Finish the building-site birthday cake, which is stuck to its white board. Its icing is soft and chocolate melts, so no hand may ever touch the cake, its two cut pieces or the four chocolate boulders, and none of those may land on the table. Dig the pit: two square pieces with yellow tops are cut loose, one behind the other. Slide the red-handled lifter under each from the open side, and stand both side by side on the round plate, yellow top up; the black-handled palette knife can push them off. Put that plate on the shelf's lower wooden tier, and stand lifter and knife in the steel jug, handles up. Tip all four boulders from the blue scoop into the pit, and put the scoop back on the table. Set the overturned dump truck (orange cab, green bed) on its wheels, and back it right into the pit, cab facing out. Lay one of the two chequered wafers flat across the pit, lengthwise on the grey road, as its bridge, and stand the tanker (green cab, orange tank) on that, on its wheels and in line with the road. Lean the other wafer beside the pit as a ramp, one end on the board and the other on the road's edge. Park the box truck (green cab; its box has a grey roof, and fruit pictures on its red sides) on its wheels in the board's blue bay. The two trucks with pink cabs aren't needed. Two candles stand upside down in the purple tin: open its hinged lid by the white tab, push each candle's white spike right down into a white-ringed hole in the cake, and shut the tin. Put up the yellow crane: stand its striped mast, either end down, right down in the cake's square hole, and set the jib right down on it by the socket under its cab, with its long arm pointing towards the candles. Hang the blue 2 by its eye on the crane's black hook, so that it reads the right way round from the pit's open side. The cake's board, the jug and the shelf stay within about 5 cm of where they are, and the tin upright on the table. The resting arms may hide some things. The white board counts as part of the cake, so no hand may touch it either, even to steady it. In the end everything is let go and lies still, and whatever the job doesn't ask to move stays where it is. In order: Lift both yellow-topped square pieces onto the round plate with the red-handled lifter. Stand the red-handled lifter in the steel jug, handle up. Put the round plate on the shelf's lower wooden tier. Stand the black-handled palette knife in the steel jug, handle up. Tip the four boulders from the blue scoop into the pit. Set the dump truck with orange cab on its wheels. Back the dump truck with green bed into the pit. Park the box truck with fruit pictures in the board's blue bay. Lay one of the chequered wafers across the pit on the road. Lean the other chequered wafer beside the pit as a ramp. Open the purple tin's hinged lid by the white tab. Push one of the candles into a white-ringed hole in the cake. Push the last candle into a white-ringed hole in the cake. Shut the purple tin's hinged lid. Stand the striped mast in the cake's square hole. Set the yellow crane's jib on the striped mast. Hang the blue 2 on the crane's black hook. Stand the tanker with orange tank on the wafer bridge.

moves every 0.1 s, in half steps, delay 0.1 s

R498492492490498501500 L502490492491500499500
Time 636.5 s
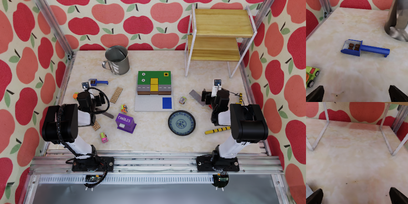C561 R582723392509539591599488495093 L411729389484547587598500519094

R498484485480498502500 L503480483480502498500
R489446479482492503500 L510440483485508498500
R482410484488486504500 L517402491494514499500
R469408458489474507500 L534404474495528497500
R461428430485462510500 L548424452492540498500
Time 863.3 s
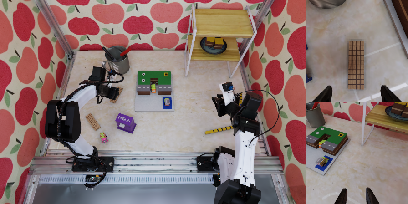C561 R571690360463547580591500542028 L441725389517588545594500465070

L502494501
hold
hold
hold
L501518514503500499500
L502534527507500500500
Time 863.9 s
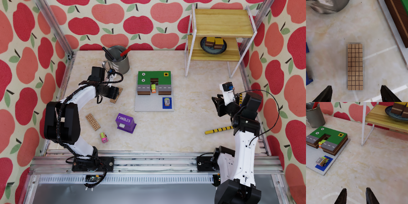C561 R571690360463547580591500542028 L441723389518586547593500464070

L504556533
L504570528
L504564524
L505552519499500502500
L506540518
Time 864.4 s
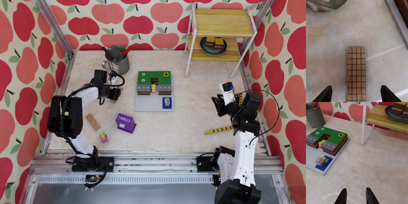C561 R571690360463547580591500542028 L442732393519585549593500464070

L505538510497500501500
L504538505
L503538502495500501500
L504538500493500500500
L505538499492500502500
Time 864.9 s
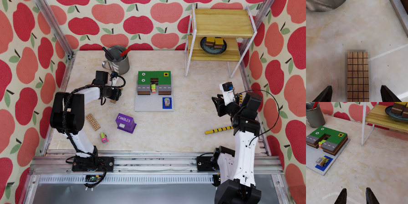C561 R571690360463547580591500542028 L442736395519585549593500464070

L507538497492500502500
L505532499495500501500
L503526499
L504522498
L504522498
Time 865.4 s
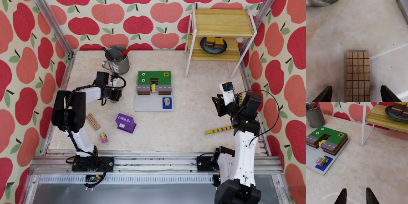C561 R571690360463547580591500542028 L442739395519585549593500464070

L503522495495500501500
L503520495495500501500
L502510497
L503504499
hold
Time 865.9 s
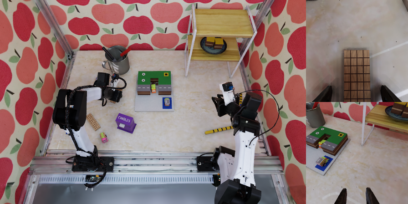C561 R571690360463547580591500542028 L442741395519586547593500464070

hold
hold
hold
hold
L499498502500500500460
L500498500500500500460
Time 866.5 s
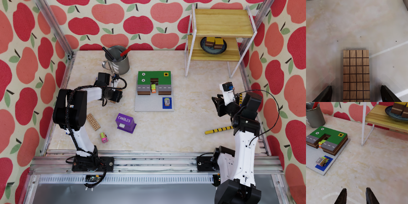C561 R571690360463547580591500542028 L442741395518587547593500464061

L500498500500500500474
L500500500500500500491
L500498500500500500491
L500498500500500500491
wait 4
L501482491496502500490
L504466481493504500490
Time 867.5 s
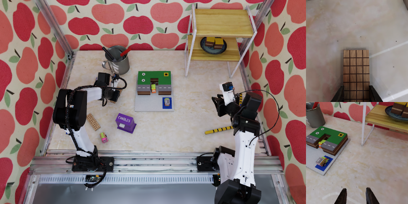C561 R571690360463547580591500542028 L442741395518587547593500464035

L510440476491512499490
L518416474494522499490
L532398482499536497490
L543392484500546496490
L550400479499554495490
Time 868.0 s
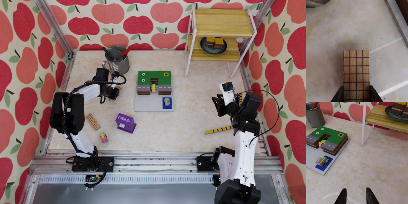C561 R571690360463547580591500542028 L444732392521589542590499456035

L550408474499558495490
L558418477499558495490
L567422482501558494490
L583440490503558495490
L593462493500558496490
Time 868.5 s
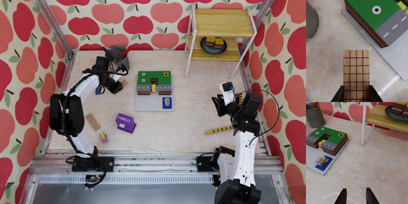C561 R571690360463547580591500542028 L453716393533588535572500431035

L574490489496544495490
L574500489493542496490
L577496488493544496490
L570488496496538495490
L579488494497542493490
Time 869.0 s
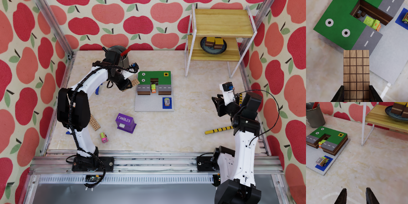C561 R571690360463547580591500542028 L468714394541588524551500414035

L580490492496544495490
L568490492496538495490
L574494493497540493490
L577498493497542493490
L567498498497536493490
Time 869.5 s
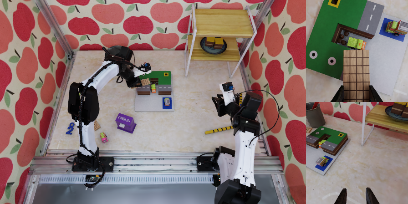C561 R571690360463547580591500542028 L482713396545588515531500405035

L563510496497534493490
L552518492494532494490
L549518497497530493490
L545518495497528493490
L532508489497520493490
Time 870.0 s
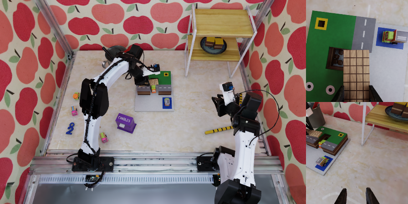C561 R571690360463547580591500542028 L493717399547588508513502401035

L528504489495518492490
L524502491495514492490
L525504494495514492490
L522508490494514494490
L523508488494514494490
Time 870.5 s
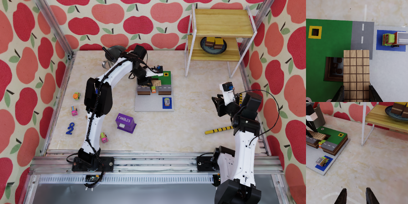C561 R571690360463547580591500542028 L496720400548588505506502400035

L523506488494512494490
L522506490495512492490
L519502488495510492490
L514498488495508492490
L513494489495508492490
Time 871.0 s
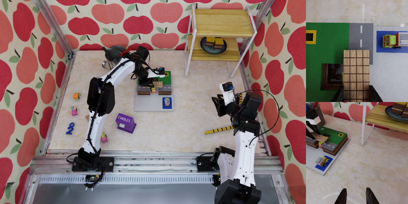C561 R571690360463547580591500542028 L498723400547588503502502400035

L513494489495506492490
L512494488495506492490
L512494488494506494490
L509496489494506494490
L507496492496504495490
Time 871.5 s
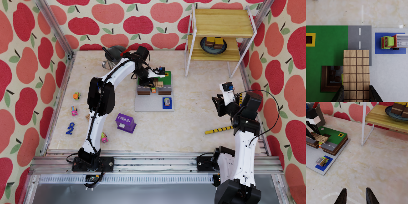C561 R571690360463547580591500542028 L499722399549587501501501400035

L501500494
hold
hold
hold
hold
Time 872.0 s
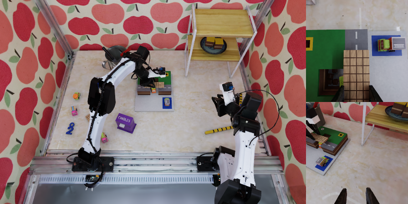C561 R571690360463547580591500542028 L500721398551586499499500400035

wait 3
L499512502
L498520503
L500526504502500501490
L500532504
L500528504
L500526504
L499524502
